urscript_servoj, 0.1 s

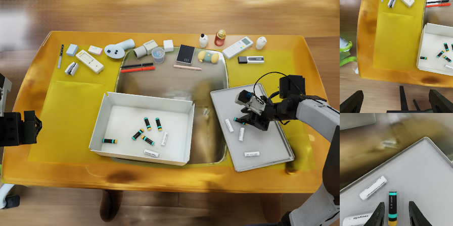R joints -8 108 64 -30 -37 -66, 388 -259 45, 30 56 -77, 90 -44 3, 35. L joints 12 76 97 -84 5 11, 272 355 307, 47 1 -88, 0 -100 -1, 92. Camera 36 21 818, 44 -3 -90, -6 -100 0
servoj([-0.1328, 1.8800, 1.1140, -0.5164, -0.6395, -1.1587]) # right
rq_move(157) # right
servoj([0.2151, 1.3263, 1.7010, -1.4614, 0.0903, 0.1987]) # left
rq_move(0) # left

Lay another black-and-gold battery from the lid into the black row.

servoj([-0.1311, 1.9246, 1.0834, -0.4827, -0.6348, -1.1581]) # right
rq_move(156) # right
